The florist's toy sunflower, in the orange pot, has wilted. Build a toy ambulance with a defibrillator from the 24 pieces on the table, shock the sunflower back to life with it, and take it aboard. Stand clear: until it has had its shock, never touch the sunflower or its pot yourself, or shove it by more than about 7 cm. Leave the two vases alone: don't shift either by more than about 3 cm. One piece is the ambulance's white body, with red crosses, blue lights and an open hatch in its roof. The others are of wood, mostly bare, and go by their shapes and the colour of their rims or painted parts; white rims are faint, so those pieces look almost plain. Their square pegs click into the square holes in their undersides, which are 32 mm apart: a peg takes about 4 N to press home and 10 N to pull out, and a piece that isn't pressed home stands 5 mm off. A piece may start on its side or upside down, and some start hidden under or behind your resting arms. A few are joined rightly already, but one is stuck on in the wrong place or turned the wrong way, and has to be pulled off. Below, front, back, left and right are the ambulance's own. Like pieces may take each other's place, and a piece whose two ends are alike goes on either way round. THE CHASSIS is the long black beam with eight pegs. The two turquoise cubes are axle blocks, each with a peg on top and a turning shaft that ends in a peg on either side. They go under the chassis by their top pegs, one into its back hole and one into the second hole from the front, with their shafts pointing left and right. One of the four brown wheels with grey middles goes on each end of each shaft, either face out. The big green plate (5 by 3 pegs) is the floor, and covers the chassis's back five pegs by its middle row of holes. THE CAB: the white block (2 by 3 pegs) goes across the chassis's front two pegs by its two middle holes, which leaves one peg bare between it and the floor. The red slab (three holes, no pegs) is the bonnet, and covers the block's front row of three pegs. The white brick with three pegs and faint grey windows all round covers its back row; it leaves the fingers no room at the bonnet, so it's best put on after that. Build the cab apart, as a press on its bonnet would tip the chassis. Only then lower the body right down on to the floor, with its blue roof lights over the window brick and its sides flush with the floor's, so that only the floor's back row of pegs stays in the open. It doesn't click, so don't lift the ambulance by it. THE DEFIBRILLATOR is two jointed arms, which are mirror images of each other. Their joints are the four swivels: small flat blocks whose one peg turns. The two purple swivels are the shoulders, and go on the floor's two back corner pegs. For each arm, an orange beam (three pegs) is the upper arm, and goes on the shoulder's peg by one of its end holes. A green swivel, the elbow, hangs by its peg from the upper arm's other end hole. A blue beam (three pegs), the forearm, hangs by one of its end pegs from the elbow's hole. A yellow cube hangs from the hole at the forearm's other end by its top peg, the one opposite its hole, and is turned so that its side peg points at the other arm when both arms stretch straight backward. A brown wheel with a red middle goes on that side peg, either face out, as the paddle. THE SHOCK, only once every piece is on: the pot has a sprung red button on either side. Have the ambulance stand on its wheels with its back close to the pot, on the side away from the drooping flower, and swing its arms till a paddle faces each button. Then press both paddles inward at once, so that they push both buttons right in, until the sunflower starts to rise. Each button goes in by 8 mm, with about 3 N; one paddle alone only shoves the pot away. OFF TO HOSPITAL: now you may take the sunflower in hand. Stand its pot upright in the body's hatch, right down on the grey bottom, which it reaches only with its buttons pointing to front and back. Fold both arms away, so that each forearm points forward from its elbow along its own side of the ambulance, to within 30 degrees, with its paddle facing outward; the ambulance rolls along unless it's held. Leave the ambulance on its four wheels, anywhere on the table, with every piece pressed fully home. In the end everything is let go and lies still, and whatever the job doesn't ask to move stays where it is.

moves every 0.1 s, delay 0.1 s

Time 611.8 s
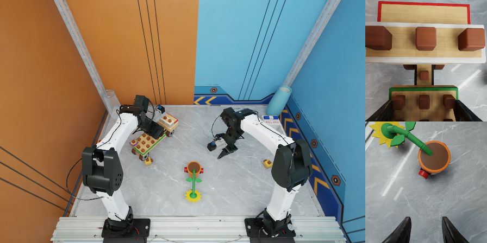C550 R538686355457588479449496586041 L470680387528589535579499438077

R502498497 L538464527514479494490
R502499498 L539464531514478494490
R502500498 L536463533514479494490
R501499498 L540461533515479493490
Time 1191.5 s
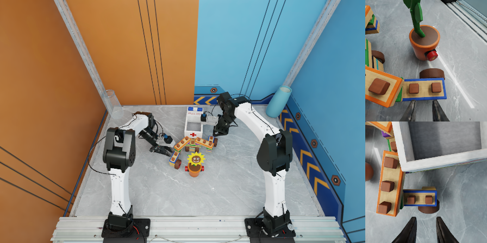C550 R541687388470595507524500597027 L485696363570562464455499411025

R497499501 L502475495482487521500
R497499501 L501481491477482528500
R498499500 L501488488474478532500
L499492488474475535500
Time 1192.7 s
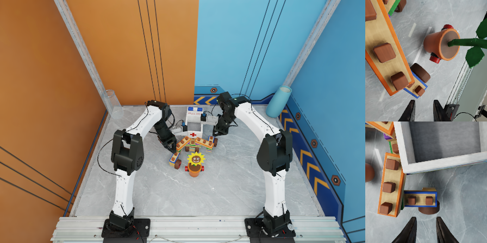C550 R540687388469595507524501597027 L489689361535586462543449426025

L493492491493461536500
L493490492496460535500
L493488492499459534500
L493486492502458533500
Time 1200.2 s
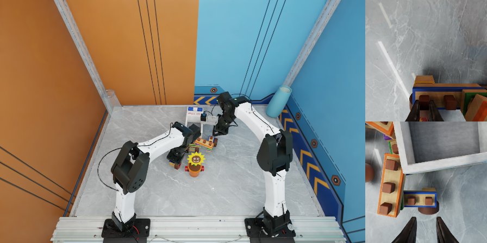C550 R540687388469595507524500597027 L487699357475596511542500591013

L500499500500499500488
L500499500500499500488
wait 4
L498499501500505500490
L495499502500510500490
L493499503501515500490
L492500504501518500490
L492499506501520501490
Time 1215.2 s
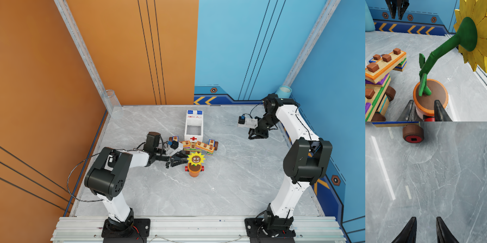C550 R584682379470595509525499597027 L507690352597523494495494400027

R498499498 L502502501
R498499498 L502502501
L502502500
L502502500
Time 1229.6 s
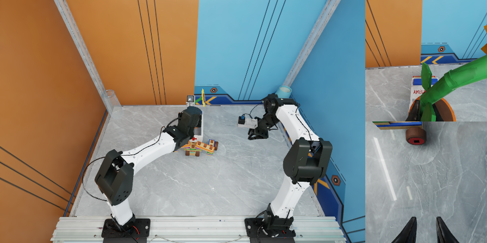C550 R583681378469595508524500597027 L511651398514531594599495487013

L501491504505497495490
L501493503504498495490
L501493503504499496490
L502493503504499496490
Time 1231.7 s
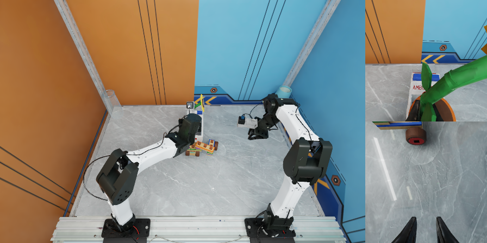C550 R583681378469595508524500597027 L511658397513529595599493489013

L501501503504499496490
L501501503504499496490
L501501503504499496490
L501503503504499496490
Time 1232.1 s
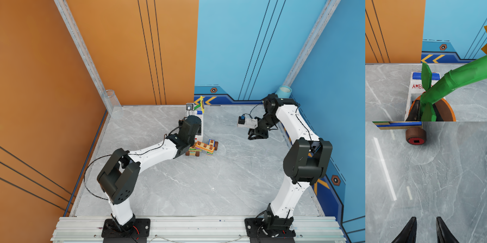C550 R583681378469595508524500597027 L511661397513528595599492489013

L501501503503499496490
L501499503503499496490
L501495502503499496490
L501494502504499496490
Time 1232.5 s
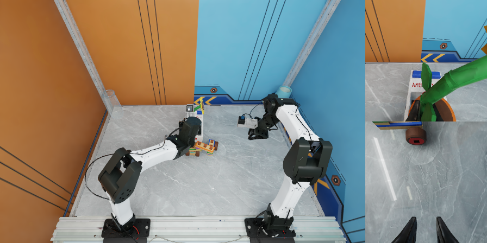C550 R583681378469595508524500597027 L512663397513528595599492489013

L501494502504499496490
L501494502504499496490
L500495502503499497490
L500496502503499497490
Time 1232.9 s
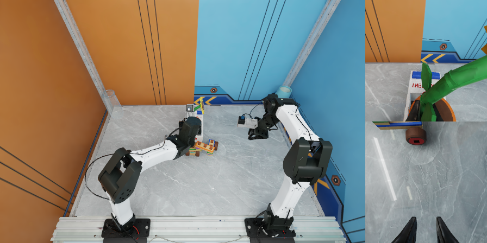C550 R583681378469595508524500597027 L512662397513527595599492489013

L500496502503499497490
L500497502503499497490
L500497502502499498490
L500497501
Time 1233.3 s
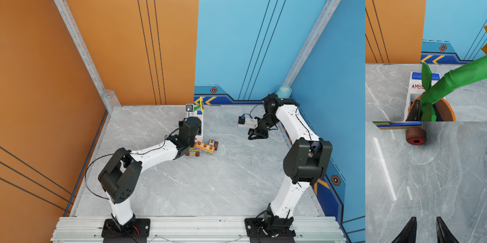C550 R583681378469595508524500597027 L512662397513527596599491489013

L501497501
L501497501
L501497501
L501497501
L501497502
L501497502
L501497501
L501496501
L500496501
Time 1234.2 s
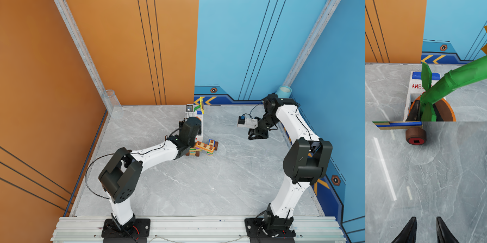C550 R583681378469595508524500597027 L512662398512526596599491490013

L500496501
L500496501
L500496501
L501496501
L500497501
L500497501
L500497501
L500499501
L500500501502500498490
L500501502
L499503502
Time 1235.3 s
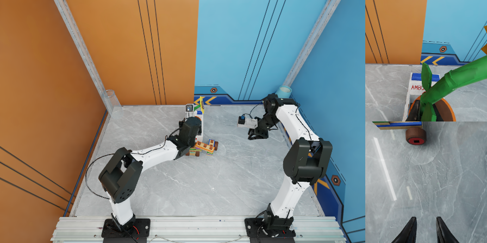C550 R583681378469595508524500597027 L512661398513525596599490490013

L499503502
L499502501
L499505501
L499509501
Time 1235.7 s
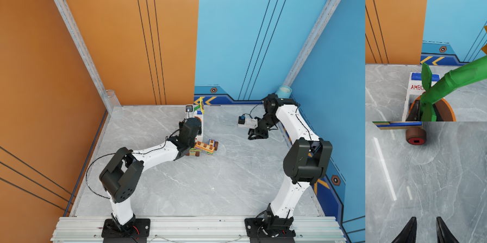C550 R583681378469595508524500597027 L512662398513524596599489490013

L499513501
L500515501
L500510501
L500507502
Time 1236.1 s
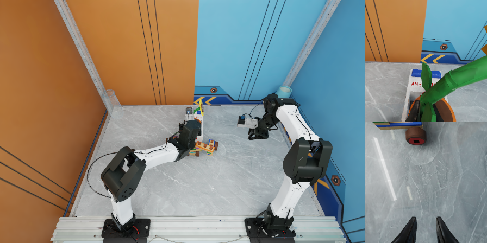C550 R583681378469595508524500597027 L512666398513525596599490490013

L500505502
L500505502
L500508501
L499509501
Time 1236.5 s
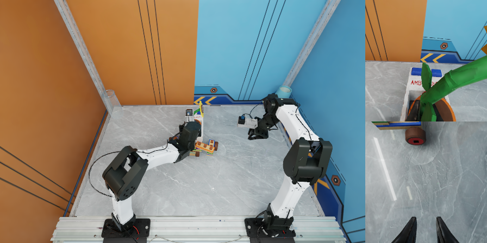C550 R583681378469595508524500597027 L512669398513525596599489490013

L499508501
L499504501
hold
hold
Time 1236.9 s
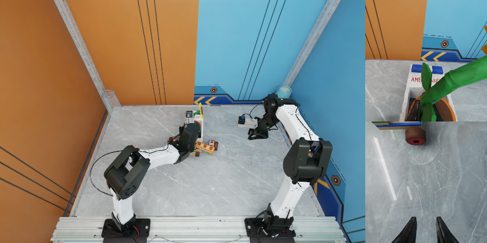C550 R583681378469595508524500597027 L512671398513525596599490490013

hold
hold
hold
hold
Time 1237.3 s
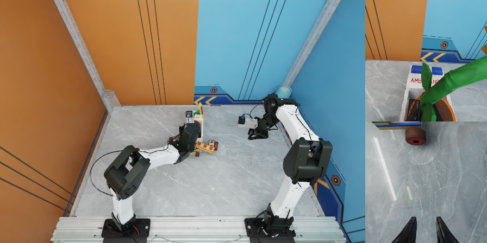C550 R583681378469595508524500597027 L512671398513524596599489489013

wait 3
L500507500498501501490
L500513499497501502490
L500517498496501503490
L499519498495501504490
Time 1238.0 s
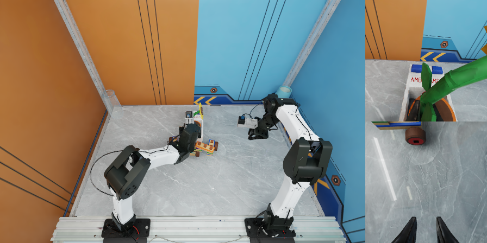C550 R583681378469595508524500597027 L512671398513524596599489489013

L499522498494501505490
L498526497493501506490
L498525497493501506490
L498524497493501506490
L498524497493501506517
L499523497494501506517
L499523497494501506515
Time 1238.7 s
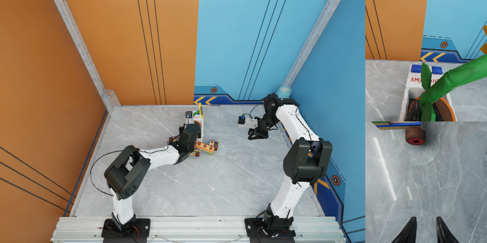C550 R583681378469595508524500597027 L512670398513523596599488489028

L498525497493501506500
L498527497492501507500
L498528496491501508500
L496526486491501508500
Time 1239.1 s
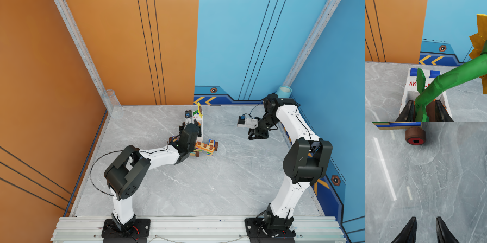C550 R583681378469595508524500597027 L512669398514521597598486489029

L495523477492501508500
L492519463492501508500
L491508454493500507500
L492504465495500506500
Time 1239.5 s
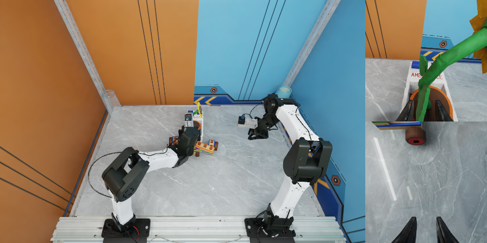C550 R583681378469595508524500597027 L512671393515523596598487488029

L482504469494497507500
L472512469493494509500
L473519474491494510500
L466519486492492510500
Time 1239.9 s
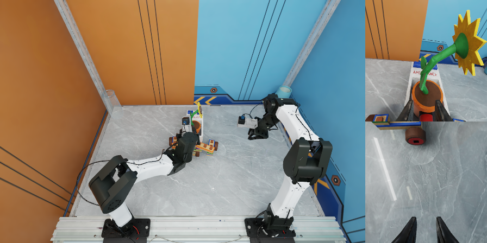C550 R583681378469595508524500597027 L509664384514519597598484489029

L460520499491490510500
L452525504490488510500
L446523507490486510500
L447522507490486509500
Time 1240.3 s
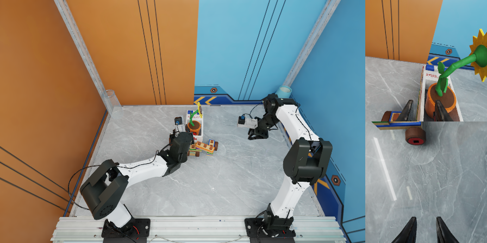C550 R583681378469595508524500597027 L497662385503519598599483500029

L449522506490487509500
L449523506489488509500
L449524505489488509500
L450524505489488509500
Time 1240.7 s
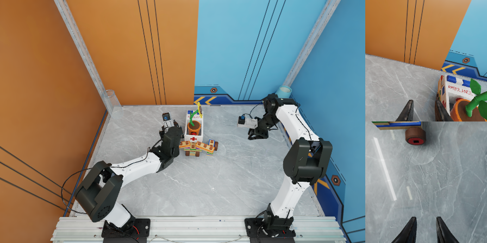C550 R583681378469595508524500597027 L484660390492518598598482512029

L451524505488488508500
L451524505488488508500
L453522504488488508500
L467521500488492507500
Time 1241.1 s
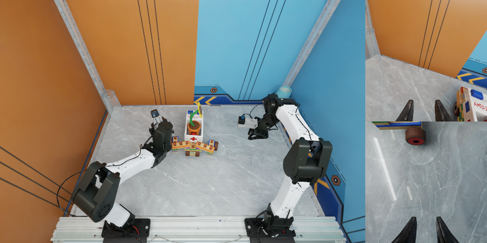C550 R583681378469595508524500597027 L468661395477519595595482527029

L472519499489493506500
L475518499489494506500
L474516500489493506500
L476516500489494505500
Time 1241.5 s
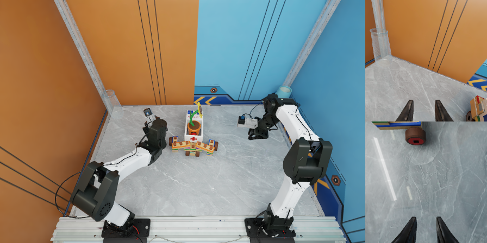C550 R583681378469595508524500597027 L460661396470520593593483533029

L481515500489495505500
L486515499490496505500
L488516499490497505500
L489517499489497505500
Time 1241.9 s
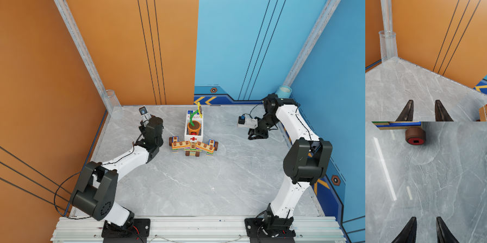C550 R583681378469595508524500597027 L456660397467520592591483537029

L487517499489497505500
L487517500489497505500
L488519499489497505500
L491519499489498505500
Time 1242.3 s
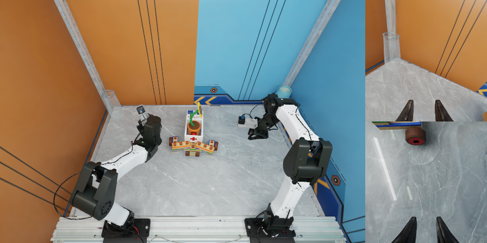C550 R583681378469595508524500597027 L453660398464519591590482539029

L495519498489499505500
L496520498489499505500
L497519498489499505500
L497519498489499505500
L497519498489499505500
L497520498488499505500
L497520498488499505500
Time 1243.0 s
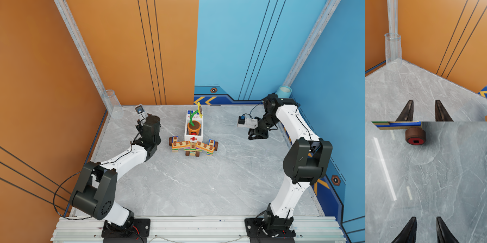C550 R583681378469595508524500597027 L452659398463519591590482540029

L497520497489499505500
L497522497489499505500
L497522497489499505500
L497522497489499504500
L497521496489499504500
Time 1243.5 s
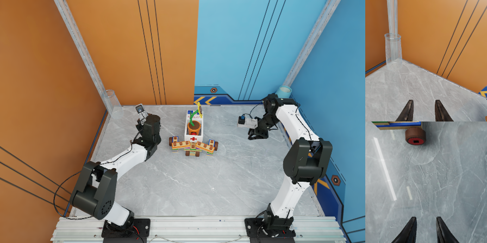C550 R583681378469595508524500597027 L452659398463520591590483540029

L497521496489500505500
L497520497489500505500
L497520497490500505500
L497520497490500504500
L497520497490500504500
L497520497490500504500
L497520497490500504500
L497520497490500504500
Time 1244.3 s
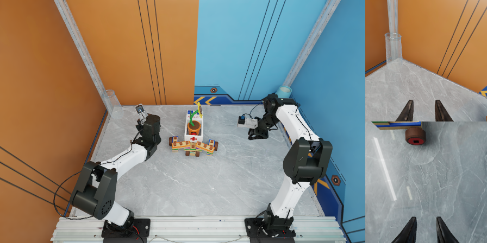C550 R583681378469595508524500597027 L451660398463520591590483541029

L498519497490500504500
L499517497491500504500
L500513497493500503500
L500508498495500502500
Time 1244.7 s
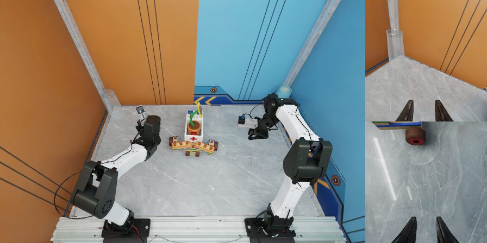C550 R583681378469595508524500597027 L451663398462524589590487542029

L500507498496500502500
L500506498496500502500
L500506499497500502500
L500506499497500502500
L500506499497500502500
L500505498497500502500
L500505498497500502500
L500504498497500501500
L500505498497500501500
L500505498497500501500
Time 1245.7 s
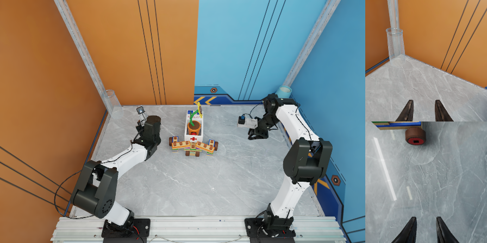C550 R583681378469595508524500597027 L451663398462525589590488542029

L500504499497500501500
L500504499497500501500
L500504499
L500503499
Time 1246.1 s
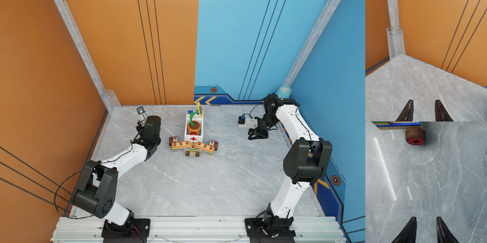C550 R583681378469595508524500597027 L451664398462525589590488542029

done
